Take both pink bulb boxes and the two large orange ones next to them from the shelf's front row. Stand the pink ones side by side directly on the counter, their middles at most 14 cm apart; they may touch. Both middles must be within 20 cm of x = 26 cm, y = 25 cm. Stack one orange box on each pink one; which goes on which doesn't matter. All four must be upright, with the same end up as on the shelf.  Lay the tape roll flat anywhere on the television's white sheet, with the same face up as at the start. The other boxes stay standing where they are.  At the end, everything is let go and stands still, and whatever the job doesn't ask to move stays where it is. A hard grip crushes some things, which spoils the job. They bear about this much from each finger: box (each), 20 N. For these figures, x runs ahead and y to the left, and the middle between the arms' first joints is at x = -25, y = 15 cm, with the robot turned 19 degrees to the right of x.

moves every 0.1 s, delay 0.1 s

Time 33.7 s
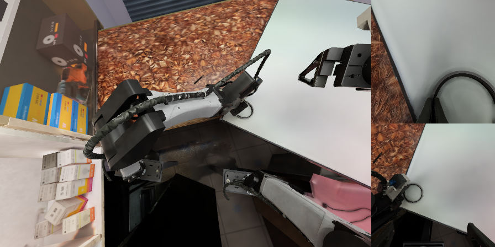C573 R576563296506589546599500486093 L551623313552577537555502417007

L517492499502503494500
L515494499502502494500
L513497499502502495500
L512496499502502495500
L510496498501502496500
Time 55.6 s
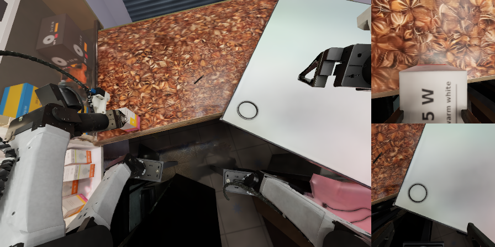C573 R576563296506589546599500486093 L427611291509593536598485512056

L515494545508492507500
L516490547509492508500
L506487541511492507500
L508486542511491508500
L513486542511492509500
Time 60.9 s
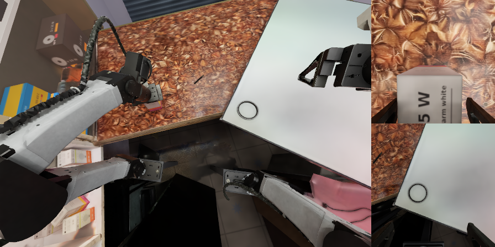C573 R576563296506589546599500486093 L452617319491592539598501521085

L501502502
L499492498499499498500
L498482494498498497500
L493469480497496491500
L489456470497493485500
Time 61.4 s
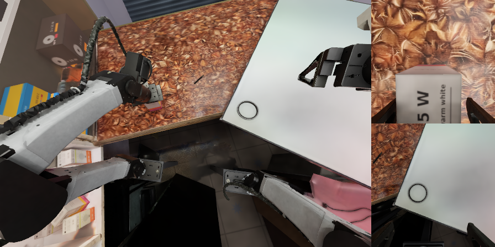C573 R576563296506589546599500486093 L452616318492592538598500520085

L482459461496491484500
L481470457494491485500
L482484454491492486500
L489493464492495490500
L488498464492495492500
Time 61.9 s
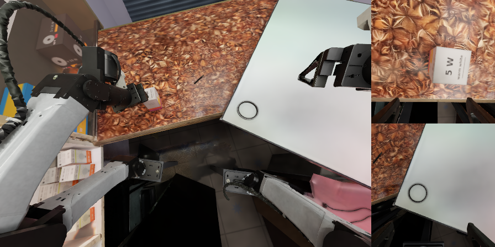C573 R576563296506589546599500486093 L444603308502592538594486531085

L484502462492494494500
L477505457492492494500
L484504465493494496500
L486505466493495497500
L484508465493495497500
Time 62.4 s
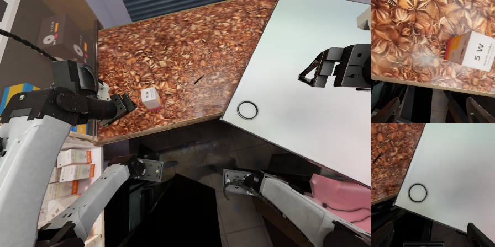C573 R576563296506589546599500486093 L435602295503594534588482544085

L476510460493492498500
L484507468494495498500
L487507469494496498500
L485509468493496498500
L479511463493493499500
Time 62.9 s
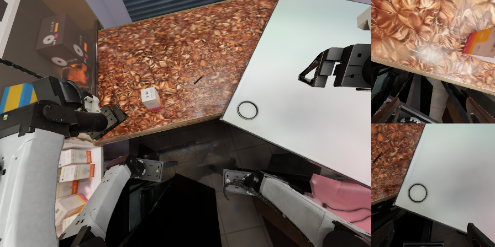C573 R576563296506589546599500486093 L426605284499596529582485555085

L479510460492493500500
L481509461493494500500
L485508465493496499500
L485507464493495499500
L484506463492495499500
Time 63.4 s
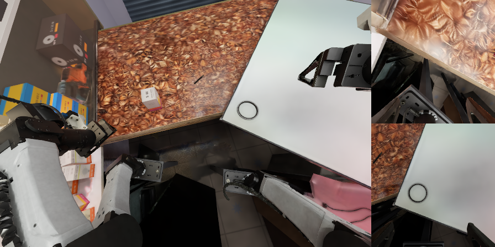C573 R576563296506589546599500486093 L415609270493598521572491568085

L486505467493496499500
L487503466493496499500
L486502464493495499500
L487502465493494499500
L486501465493495499500
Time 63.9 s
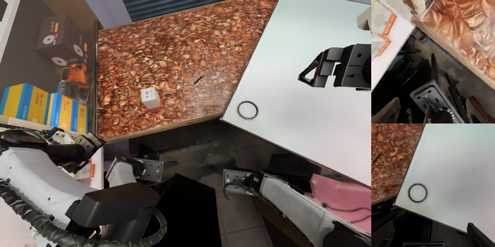C573 R576563296506589546599500486093 L406610257487598513562498579085

L483499465494496499500
L480497463495494500500
L476496464496495501500
L472495465497497503500
L470495465498498504500
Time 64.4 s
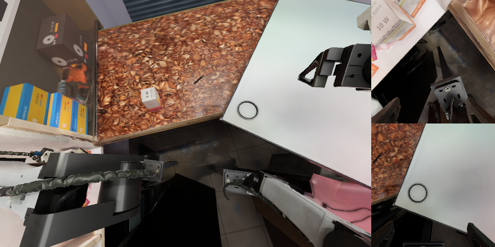C573 R576563296506589546599500486093 L400612242491600503551502586085

L477494476498500504500
L476496477500501504500
L474498475501501504500
L468500468502498503500
L473499478502500504500
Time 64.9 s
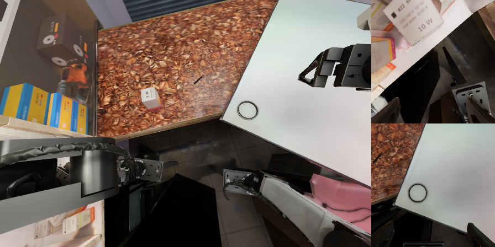C573 R576563296506589546599500486093 L391613230490600500546504589085

L472499479504501505500
L472499477505501506500
L468501470506500506500
L475499480505501505500
L475499480505501506500
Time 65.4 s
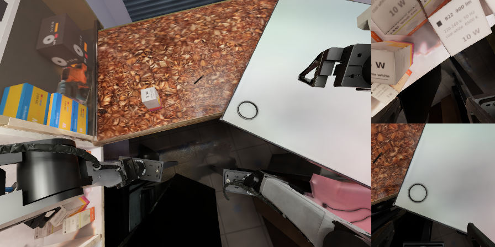C573 R576563296506589546599500486093 L382616218488599502544504590085

L474499477506501507500
L475500475506500506500
L475500476506500506500
L478499481506501506500
L480498483506501506500
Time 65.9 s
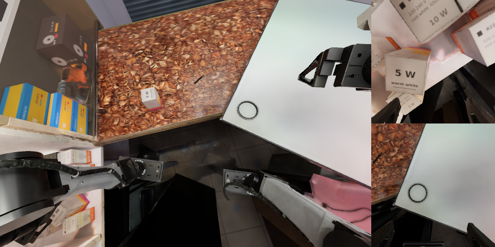C573 R576563296506589546599500486093 L374618208483598505543502590085

L485498489505501505500
L487498492505501505500
L488498494505501504500
L488499493505500504500
L489499494504500503500
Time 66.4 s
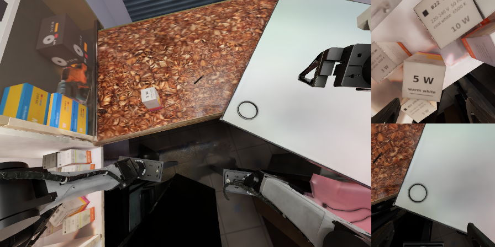C573 R576563296506589546599500486093 L370619202480598508543502590085

L490498496504500503500
L490498496504500503500
L489499496504499503500
L490500497504499503500
L492499499504499502500
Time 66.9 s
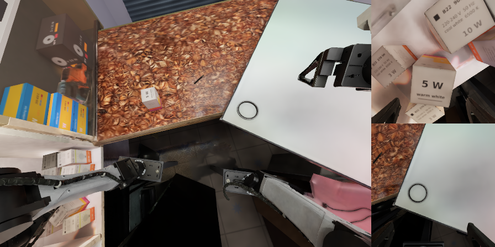C573 R576563296506589546599500486093 L367620200479597508544502590085

L494497500504499502500
L495496500504499502500
L496496501504499502500
L496497501504499502500
L498498502504499501500
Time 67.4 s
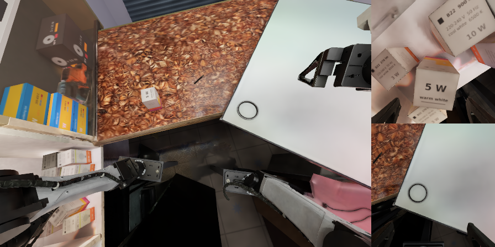C573 R576563296506589546599500486093 L366620200477597509543502590085

L500499502503500500500
L501500503
L502500502
L502500501
hold
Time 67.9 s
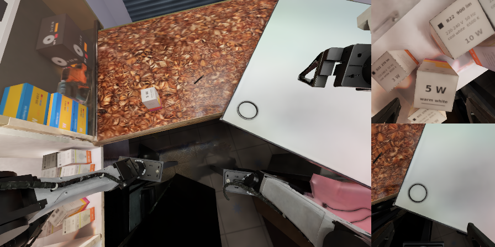C573 R576563296506589546599500486093 L365619200477597511543500590085

hold
hold
hold
L502501499500503500500
L504501499500506500500
L506502499500509500500
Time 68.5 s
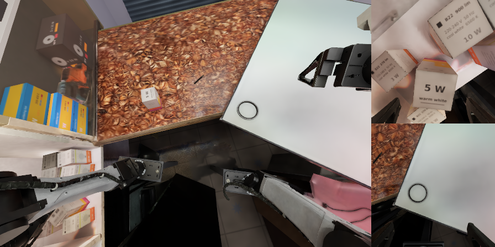C573 R576563296506589546599500486093 L365619200477597512543499590085

L506502499500511500500
L505506500500510500500
L504510501500509500500
L503516502500506501500
L502521502500504501500
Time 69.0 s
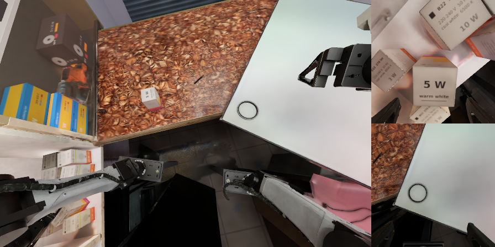C573 R576563296506589546599500486093 L367621199479597514553500585085

L502525502
L501526501
L500523501
L499519501
L499513501500501501495
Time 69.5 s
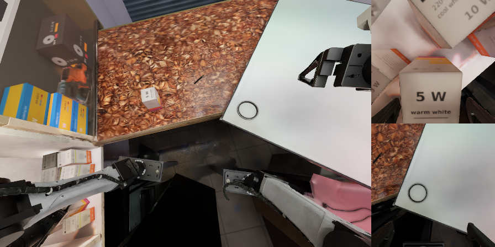C573 R576563296506589546599500486093 L368628199479597515555499584085

L499508501500501501495
L500506502500501501495
L501505502500500500495
L502505502500500500495
L502505503501500500495
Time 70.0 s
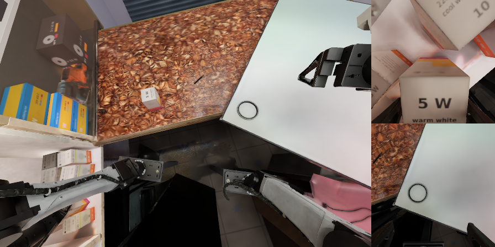C573 R576563296506589546599500486093 L367630199478597514555500583077

L502504503501500500495
L501502502500500500495
L500501501500500500495
L500500500500500500495
L500500500500500500495
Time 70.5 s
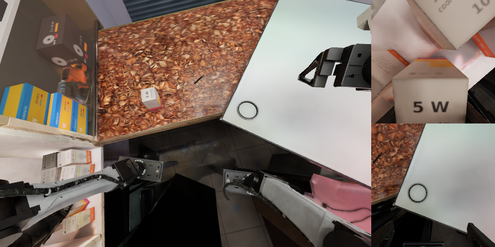C573 R576563296506589546599500486093 L368631199479597515555500583068

L500500500500500500495
L500500501500500500495
L500500501500500500495
L501500501500500500495
L501500501500500499495
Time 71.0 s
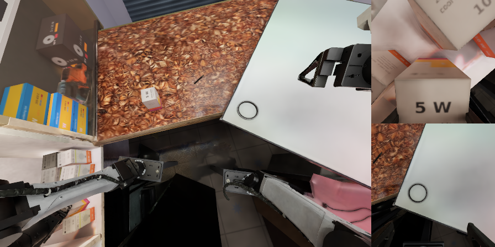C573 R576563296506589546599500486093 L368631199478597514555500583060

L501500501500500499495
L501500501500500499495
hold
hold
hold
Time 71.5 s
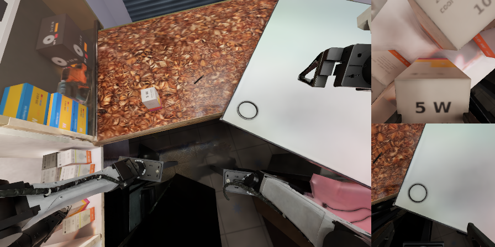C573 R576563296506589546599500486093 L368631199478597514555500583055

hold
L501491502500501500500
L501482505
L505475516499504503500
L508468527498506505500
L515467532496508505495
L523471533496508502508
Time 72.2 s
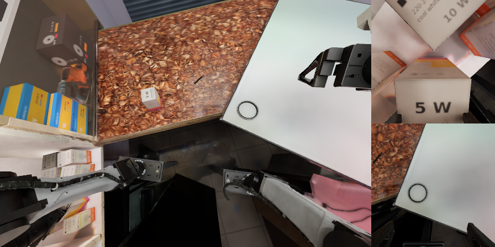C573 R576563296506589546599500486093 L370626204478596515558500582055

L528477531496508499500
L521485520497506498500
L523485519496506497500
L526484519495506497500
L532481524495507497500
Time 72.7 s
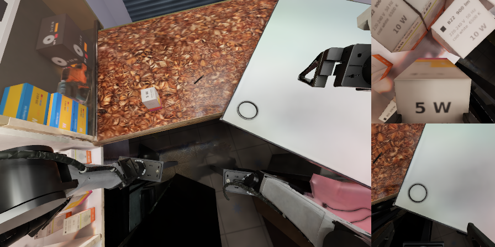C573 R576563296506589546599500486093 L379619215480597514564502577055

L526483519495506498500
L524484522497506499500
L525487526498507499500
L527485532499508500500
L522487525499506501500
